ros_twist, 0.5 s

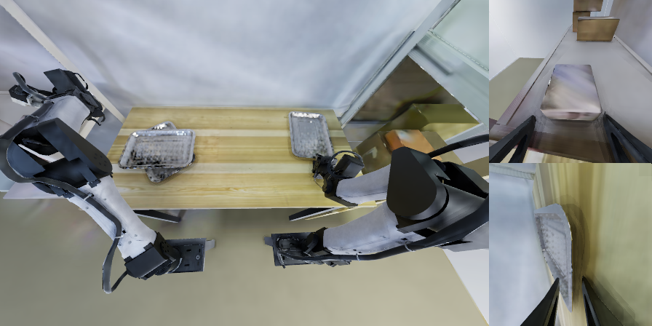R 354 -365 22, 84 -12 -52, -52 8 -85, 30. L 442 655 174, -9 93 -36, 100 9 -2, 92. Camera 56 3 567, 47 -5 -88, -5 -100 3

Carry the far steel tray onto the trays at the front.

right_twist: {linear: {x: 0.039, y: -0.005, z: -0.002}, angular: {x: 0.00, y: 0.00, z: 0.00}}
right_gripper: {position: 0.030}
left_twist: {linear: {x: -0.005, y: 0.070, z: -0.001}, angular: {x: 0.00, y: -0.01, z: -0.01}}
left_gripper: {position: 0.092}
